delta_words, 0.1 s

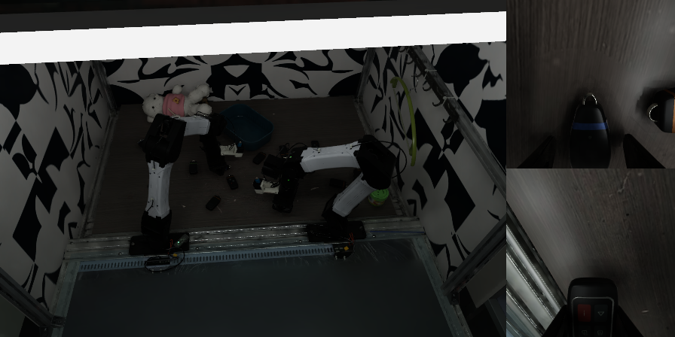R 101 1087 774, -11 99 5, 31 -1 95, 39. L -136 1121 982, 16 99 3, 23 0 -97, 62. Camera 1138, 0 75 66, 100 0 0

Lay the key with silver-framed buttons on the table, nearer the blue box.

R left 25 up 9 away 33 tipaway 2 cw 30 tipleft 1 close 39 L left 1 down 3 near 2 tipnear 1 close 1
